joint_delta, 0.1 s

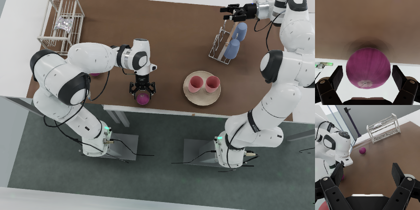R joints -12 20 -1 -101 76 77 -98, 588 -253 308, -12 99 -9, 90 7 -42, 83. L joints -40 -2 -4 -144 -27 110 -29, 185 132 35, -63 -4 -77, 9 -100 -2, 87. Camera -217 21 1193, 31 2 -95, 8 -100 1

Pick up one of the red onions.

R500500500500500500500501 L495503499492495516514501
